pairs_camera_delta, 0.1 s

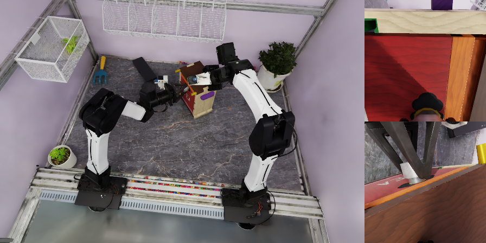R 86 -176 871, -49 1 87, -15 -99 -8, 0. L 9 -154 930, 88 -39 28, 5 -51 -86, 28. Camera 888, 2 -50 -87

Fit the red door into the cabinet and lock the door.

R: position x=+0 y=+0 z=+0 | L: position x=+0 y=-3 z=-5 rotation rx=+0.5 ry=+0.1 rz=+0.0 grip=-28
